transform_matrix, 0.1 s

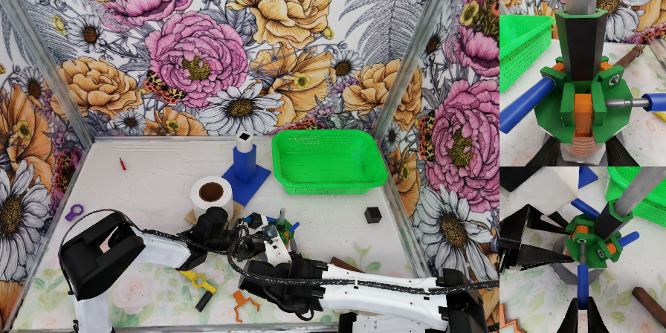R 175 -137 141, 73 -3 -69, 20 -95 25, 10. L 254 -108 89, 18 -93 -33, -98 -19 -1, 43. Camera -145 -50 876, 65 -1 -76, -2 -100 0
right matrix: 0.657 0.204 0.725 0.175 0.324 -0.946 -0.027 -0.137 0.680 0.252 -0.688 0.141; gripper: 0.010
left matrix: 0.055 -0.982 0.179 0.254 -0.326 -0.187 -0.927 -0.108 0.944 -0.008 -0.330 0.089; gripper: 0.043

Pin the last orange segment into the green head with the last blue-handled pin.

right matrix: 0.663 0.209 0.719 0.176 0.321 -0.947 -0.021 -0.135 0.676 0.245 -0.695 0.141; gripper: 0.000
left matrix: 0.056 -0.982 0.180 0.254 -0.325 -0.188 -0.927 -0.108 0.944 -0.007 -0.329 0.089; gripper: 0.000
